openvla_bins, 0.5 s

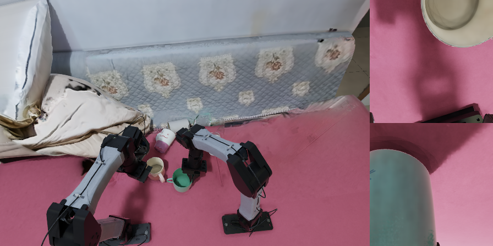R 30 245 843, -10 87 47, 99 11 0, 5. L -200 211 802, 2 59 80, 92 30 -24, 92. Camera 952, -3 -57 -82

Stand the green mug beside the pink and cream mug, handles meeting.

126 136 135 129 127 130 0 128 128 128 128 128 128 254
